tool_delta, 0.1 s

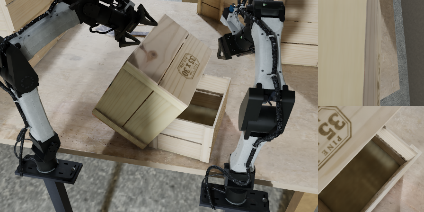R 217 492 840, -25 78 58, 92 1 39, 60. L -43 468 929, 80 52 30, 59 -79 -19, 94. Camera 855, 0 64 76, 100 0 0

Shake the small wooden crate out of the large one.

R500502502500499500501 L501501499500500501500
